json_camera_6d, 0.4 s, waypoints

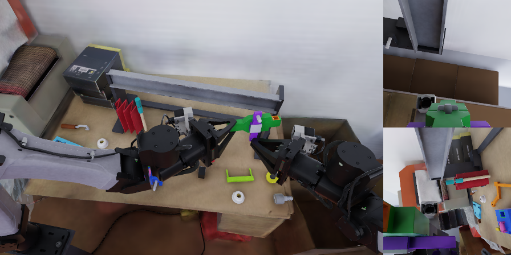R 151 38 543, -74 -45 50, 4 71 70, 7. L 88 -1 537, 83 -44 34, -8 -69 -72, 24. Camera 673, 0 -58 -81
{"right": {"position": [0.151, 0.038, 0.543], "rotation": [0.674, -0.539, 0.505, 0.043, 0.711, 0.702], "gripper": 0.007}, "left": {"position": [0.088, -0.001, 0.537], "rotation": [-0.553, -0.568, 0.609, -0.076, -0.694, -0.716], "gripper": 0.024}}

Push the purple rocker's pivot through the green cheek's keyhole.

{"right": {"position": [0.151, 0.037, 0.543], "rotation": [0.677, -0.537, 0.503, 0.042, 0.711, 0.702], "gripper": 0.026}, "left": {"position": [0.088, -0.001, 0.538], "rotation": [-0.553, -0.568, 0.609, -0.076, -0.694, -0.716], "gripper": 0.010}}
